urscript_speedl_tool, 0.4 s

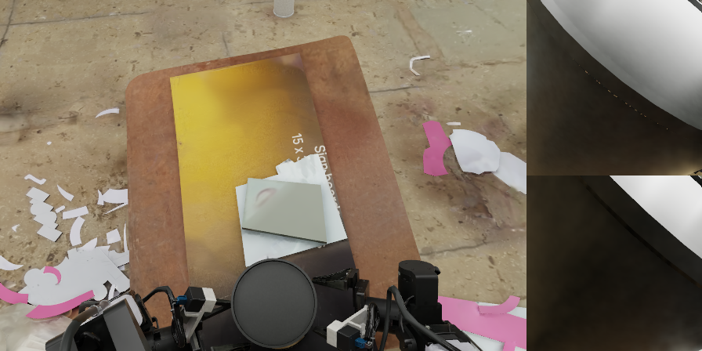R 105 757 214, -92 31 24, -3 -67 74, 92. L -52 763 180, 93 21 30, 36 -37 -86, 92. Camera 1038, 0 83 56, 100 0 0

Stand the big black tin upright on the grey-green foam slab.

speedl(in_tool([0.009, -0.011, 0.016, 0.02, 0.02, 0.06]), a=5) # right
rq_move(1) # right
speedl(in_tool([0.004, 0.011, 0.020, -0.04, -0.01, 0.00]), a=5) # left
rq_move(0) # left
